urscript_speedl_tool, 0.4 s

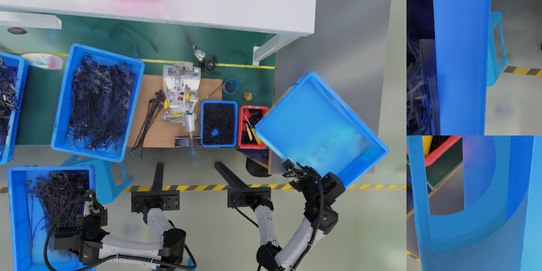R 512 856 -212, 14 89 44, 60 -43 68, 10. L -290 937 -366, -24 96 16, 97 24 0, 11. Camera 1099, 15 98 -10, 99 -15 0

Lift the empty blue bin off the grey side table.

speedl(in_tool([0.057, -0.019, -0.002, 0.03, 0.11, -0.39]), a=5) # right
rq_move(255) # right
speedl(in_tool([0.115, 0.051, -0.025, -0.02, 0.04, 0.14]), a=5) # left
rq_move(255) # left
